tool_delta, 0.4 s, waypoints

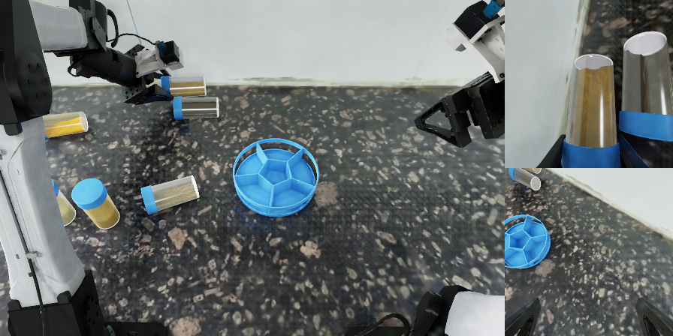R 269 350 358, -38 75 54, 83 1 56, 94. L -189 501 583, 58 72 38, 14 37 -92, 48. Camera 547, -1 81 59, 100 1 0

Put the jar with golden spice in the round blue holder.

R500500500500500500501 L555524439515469462456
